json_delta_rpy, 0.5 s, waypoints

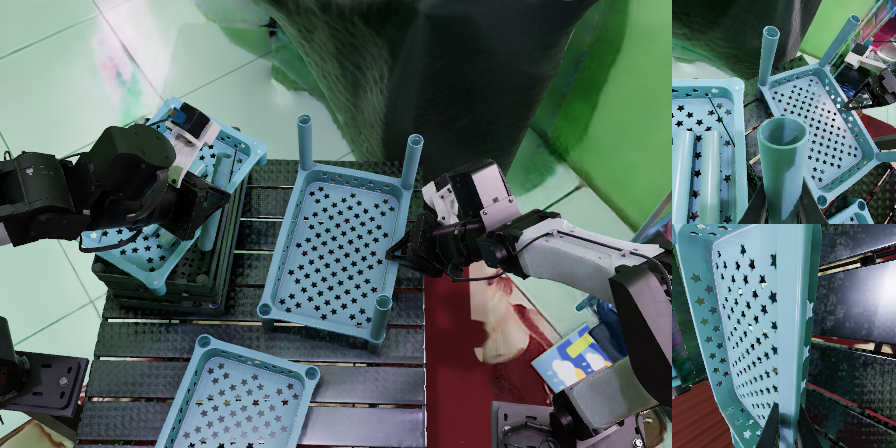R 227 -139 66, 9 71 -70, -8 -69 -72, 11. L 211 104 224, 52 -51 -68, -53 -82 21, 19. Camera -220 -93 988, 47 5 -88, 11 -99 0

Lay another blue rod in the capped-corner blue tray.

{"right": {"position": {"x": -14.9, "y": -14.6, "z": -21.7}, "rotation": {"roll": -4.8, "pitch": 4.3, "yaw": -0.8}, "grip": 0.00}, "left": {"position": {"x": 41.8, "y": 61.0, "z": -33.5}, "rotation": {"roll": 29.4, "pitch": 28.9, "yaw": 7.9}, "grip": 0.00}}
